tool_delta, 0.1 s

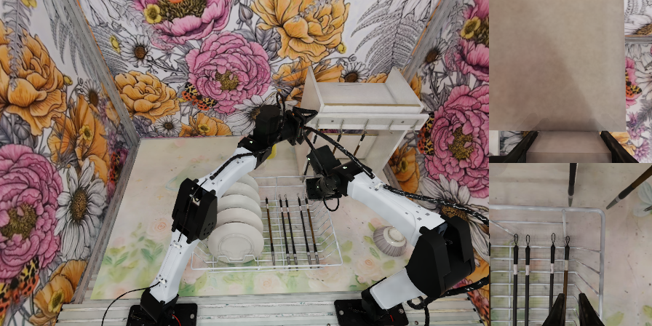R 238 717 475, 0 91 42, 100 -3 6, 14. L 215 536 634, 89 1 46, 1 -100 1, 59. Camera 868, -1 76 65, 100 1 0

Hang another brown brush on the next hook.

R474482515484475500499 L500500500500500500488
